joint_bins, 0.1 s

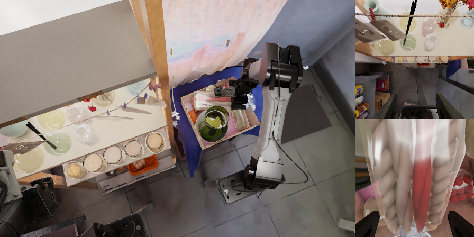R joints -29 161 86 -17 -9 -100, 343 -390 -257, 3 16 -99, 94 -34 -2, 92. L joints 26 50 70 -82 13 22, 171 269 255, 52 -1 -85, 0 -100 1, 54. Camera 70 -3 751, 26 -11 -96, -36 -93 1

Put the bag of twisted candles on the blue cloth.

128 130 129 128 128 128 255 128 128 128 128 128 128 152
